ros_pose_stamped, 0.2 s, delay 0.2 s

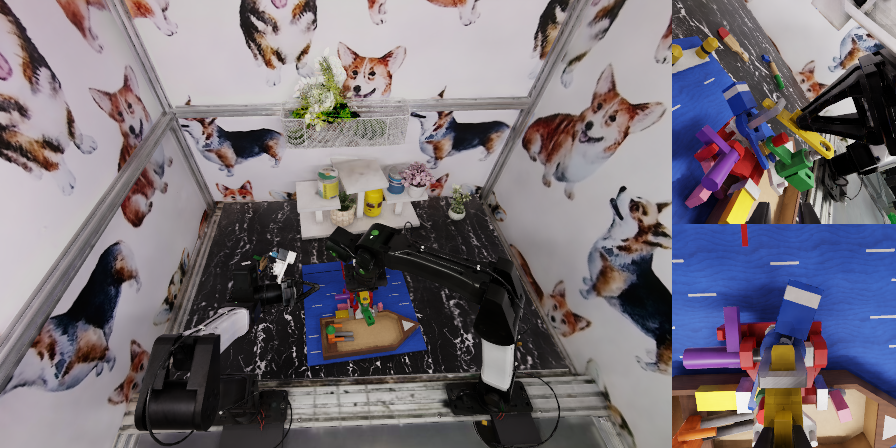R 253 -2 159, 21 -1 -98, 7 -100 2, 7. L 249 132 166, 22 -96 -16, -55 -25 80, 17. Camera -145 74 863, 66 -1 -75, -3 -100 -2
right_pose: {position: {x: 0.2528, y: -0.0021, z: 0.1586}, orientation: {x: 0.994, y: 0.036, z: 0.108, w: 0.006}}
right_gripper: {position: 0.0071}
left_pose: {position: {x: 0.2486, y: 0.1324, z: 0.1658}, orientation: {x: 0.745, y: -0.156, z: 0.270, w: 0.590}}
left_gripper: {position: 0.0165}

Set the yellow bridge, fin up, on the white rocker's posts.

right_pose: {position: {x: 0.2510, y: -0.0027, z: 0.1607}, orientation: {x: 0.994, y: 0.036, z: 0.108, w: 0.005}}
right_gripper: {position: 0.0000}
left_pose: {position: {x: 0.2484, y: 0.1323, z: 0.1656}, orientation: {x: 0.744, y: -0.156, z: 0.269, w: 0.591}}
left_gripper: {position: 0.0160}
